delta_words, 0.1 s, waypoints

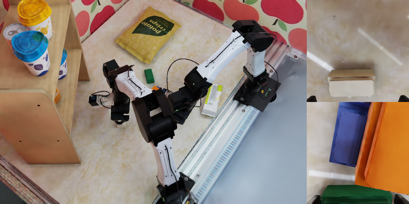R 107 1152 668, -22 97 13, 48 -1 88, 81. L -126 1110 651, -13 99 0, -2 0 100, 92. Camera 1170, 0 85 53, 100 -1 0

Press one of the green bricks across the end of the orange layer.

R right 2 up 1 near 1 tipaway 0 open 1 L right 4 up 3 near 7 tipright 6 open 1
